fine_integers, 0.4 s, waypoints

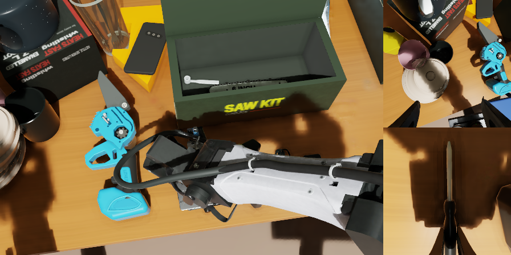R 205 4 21, 23 2 -97, 19 -98 3, 15. L 253 373 295, 45 -10 -89, -21 -98 1, 74. Camera -1 -1 711, 45 4 -89, 3 -100 -4
20479,427,2070,31018,3047,3642,1451,25301,37317,29497,29813,-3080,7216,7435

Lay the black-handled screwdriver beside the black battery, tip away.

20465,86,1842,30874,3059,3631,868,25301,37291,29494,29808,-3097,7208,7390
